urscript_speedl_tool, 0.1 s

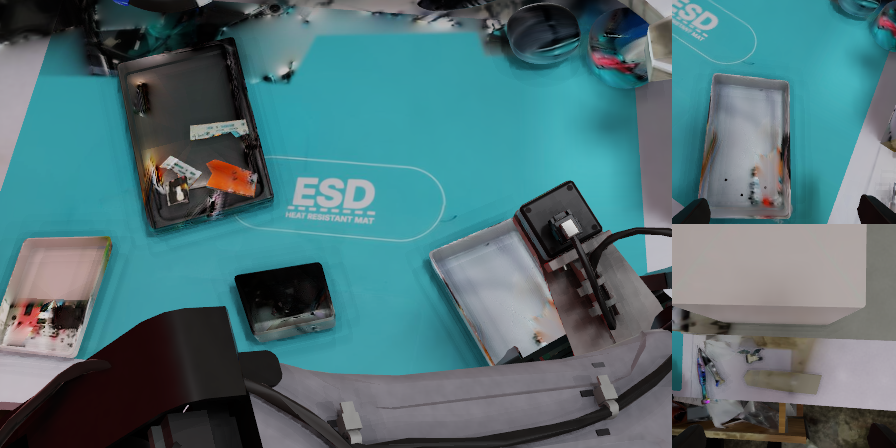R 365 387 257, 1 89 46, 100 2 -6, 92. L 77 642 258, -19 71 68, 90 -15 41, 85. Camera 703, -10 88 46, 99 11 0

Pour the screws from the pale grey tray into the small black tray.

speedl(in_tool([0.000, 0.000, 0.000, 0.00, 0.00, 0.00]), a=5) # right
rq_move(0) # right
speedl(in_tool([0.012, 0.004, 0.001, 0.04, 0.01, -0.05]), a=5) # left
rq_move(17) # left
